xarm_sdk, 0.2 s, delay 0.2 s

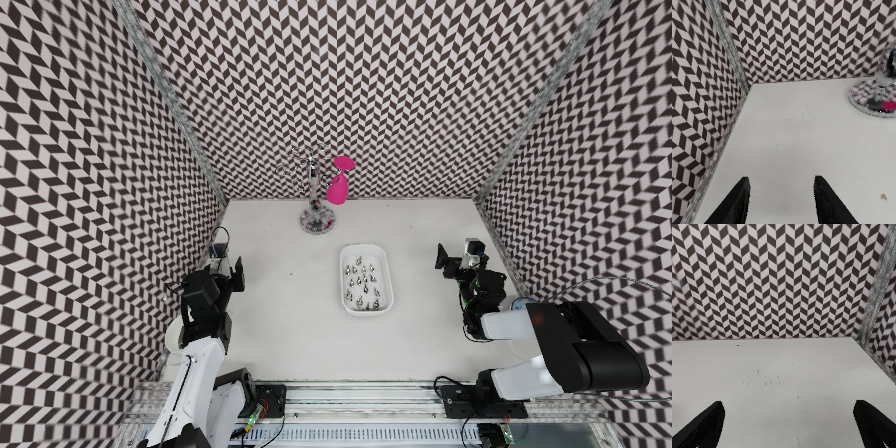R 383 -303 151, 100 -2 -6, -2 -100 1, 91. L 319 377 180, 94 11 -31, 8 -99 -11, 46. Camera -43 66 797, 63 1 -78, 0 -100 -1
right.set_servo_cartesian([382.9, -302.8, 150.7, 173.1, -86.4, 5.7])
right.set_gripper_position(850)
left.set_servo_cartesian([319.3, 377.0, 180.1, -160.6, -70.6, -13.7])
left.set_gripper_position(429)

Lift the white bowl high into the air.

left.set_servo_cartesian([213.8, 404.2, 158.5, -163.6, -37.3, -20.6])
left.set_gripper_position(423)
